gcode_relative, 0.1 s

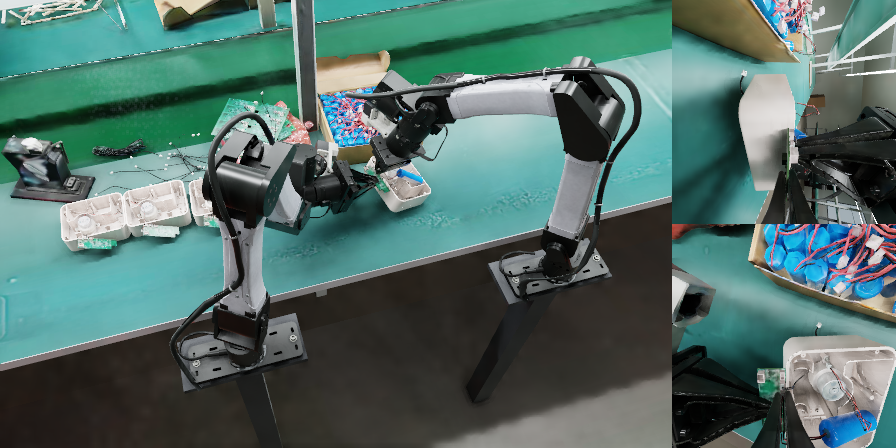R 281 -34 92, 23 30 -93, 28 -93 -23, 2. L 263 -11 78, 17 -95 -26, -7 -27 96, 2. Camera -443 269 1004, 55 -16 -82, -27 -96 0

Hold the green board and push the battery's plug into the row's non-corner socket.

T1 G91 G1 X0.0 Y0.0 Z0.0 A0.2 B0.3 C0.0 S0.0
T2 G91 G1 X0.2 Y1.0 Z-1.5 A-0.2 B-0.1 C0.1 S0.0
